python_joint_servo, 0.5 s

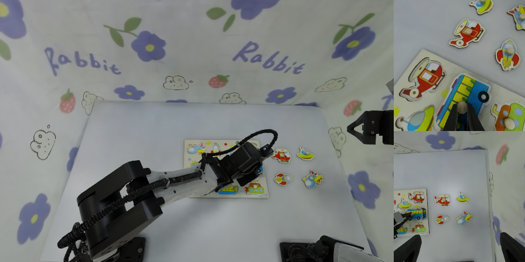R joints -13 77 98 -83 -6 -10, 277 -356 303, 47 -1 -88, -2 -100 0, 94. L joints -59 116 70 1 1 3, 267 -135 49, 35 -61 -71, -88 -48 -2, 12. Camera 56 50 678, 48 1 -88, 3 -100 0
right.servo_j([-0.234, 1.343, 1.706, -1.450, -0.104, -0.182])
right.gripper.move(0.094)
left.servo_j([-1.027, 2.017, 1.216, 0.013, 0.020, 0.044])
left.gripper.move(0.012)

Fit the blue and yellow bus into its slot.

left.servo_j([-1.037, 2.063, 1.204, 0.072, 0.008, 0.030])
left.gripper.move(0.000)
